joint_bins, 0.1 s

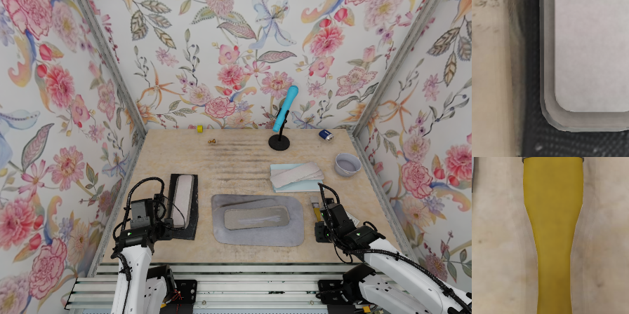R joints 26 49 22 -35 13 24, 199 -249 50, 51 -1 -86, -2 -100 0, 17. L joints 13 41 29 -49 6 9, 191 328 93, 50 1 -87, 2 -100 0, 39. Camera -124 67 863, 64 1 -77, 0 -100 -1

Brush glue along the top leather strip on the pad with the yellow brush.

149 139 145 113 131 145 35 128 128 128 128 128 128 108
